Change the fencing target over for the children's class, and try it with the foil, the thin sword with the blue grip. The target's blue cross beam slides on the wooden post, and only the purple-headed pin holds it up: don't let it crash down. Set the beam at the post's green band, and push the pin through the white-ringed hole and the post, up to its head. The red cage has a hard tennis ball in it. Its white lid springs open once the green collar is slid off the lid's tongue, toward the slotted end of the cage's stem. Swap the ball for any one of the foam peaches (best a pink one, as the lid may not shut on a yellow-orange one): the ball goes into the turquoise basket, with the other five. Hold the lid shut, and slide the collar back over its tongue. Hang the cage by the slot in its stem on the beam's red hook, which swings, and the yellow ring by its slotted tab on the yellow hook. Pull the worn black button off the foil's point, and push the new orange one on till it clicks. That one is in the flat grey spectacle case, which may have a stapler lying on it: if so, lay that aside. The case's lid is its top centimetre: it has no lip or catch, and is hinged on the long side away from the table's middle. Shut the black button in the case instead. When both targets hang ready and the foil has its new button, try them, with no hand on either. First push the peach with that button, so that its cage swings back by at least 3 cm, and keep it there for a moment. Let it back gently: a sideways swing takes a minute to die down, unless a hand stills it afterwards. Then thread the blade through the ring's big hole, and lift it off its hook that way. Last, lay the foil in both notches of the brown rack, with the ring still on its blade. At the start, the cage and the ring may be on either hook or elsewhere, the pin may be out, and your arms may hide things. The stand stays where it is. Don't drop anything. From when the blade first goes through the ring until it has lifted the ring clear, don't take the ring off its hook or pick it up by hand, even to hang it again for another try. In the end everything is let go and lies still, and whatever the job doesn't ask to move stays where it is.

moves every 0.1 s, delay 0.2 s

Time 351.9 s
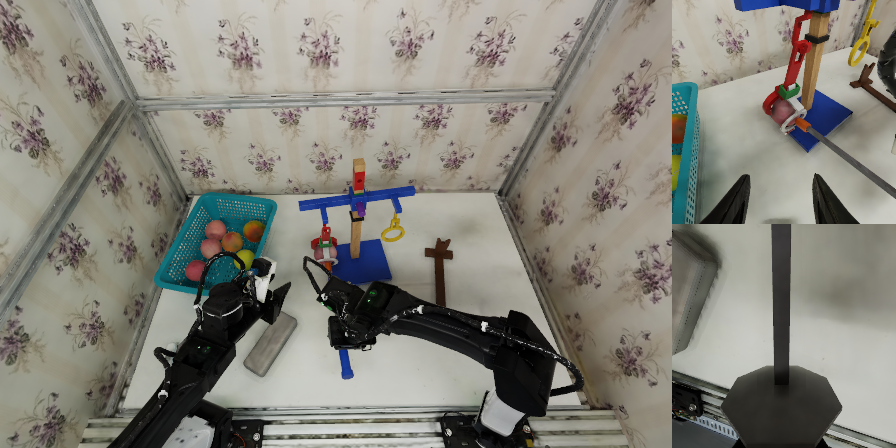C551 R504706319472596503595527512020 L469681349547535581587499451045

R517505481499502494490
R518505481499502494490
R516504483499502494490
R515503485499502495490
R514503485500502496490
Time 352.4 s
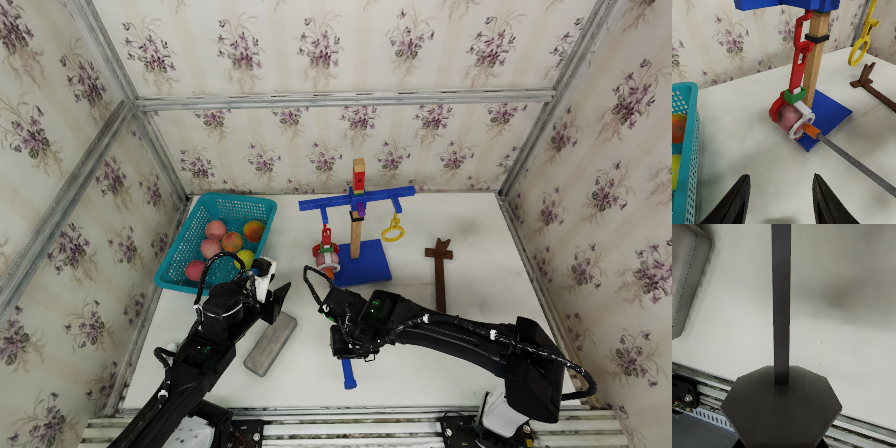C551 R505705313473596502596526512020 L469681349547535581587499451045

R513502485500502496490
R508501487501502498490
R503501490502501500490
R504503491
R506505491
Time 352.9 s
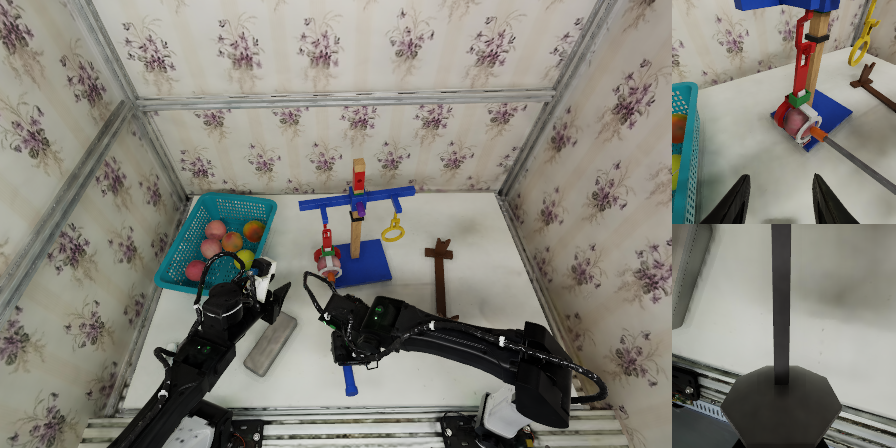C551 R506704310473596503596527512020 L469681349547535581587499451045

R508505491
R509505491
R509505491500502498490
R509505490500502498490
R510506487500502497490
